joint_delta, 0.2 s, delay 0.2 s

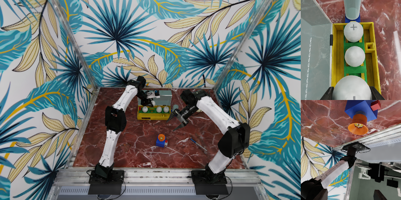R joints 23 99 92 -87 -48 70, 233 -75 226, -34 67 -66, -80 -58 -17, 58. L joints -20 138 136 -73 35 67, 457 34 139, 0 -61 -79, -100 3 -2, 44. Camera -106 55 889, 62 -1 -78, 0 -100 1

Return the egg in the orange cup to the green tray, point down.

R500500500500500500501 L501513434537503493496
